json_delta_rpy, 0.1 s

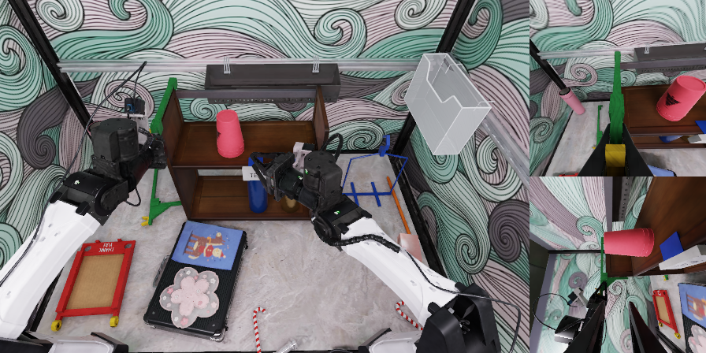R 359 -35 367, 68 73 -10, -6 -8 -100, 32. L 404 205 403, 94 1 -33, -2 -100 -7, 13. Camera -127 -54 880, 65 0 -76, -1 -100 -1

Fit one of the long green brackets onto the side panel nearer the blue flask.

{"right": {"grip": 0.33}, "left": {"position": {"x": -0.4, "y": -0.7, "z": -1.1}, "rotation": {"roll": -0.5, "pitch": 0.0, "yaw": 0.4}, "grip": 0.00}}
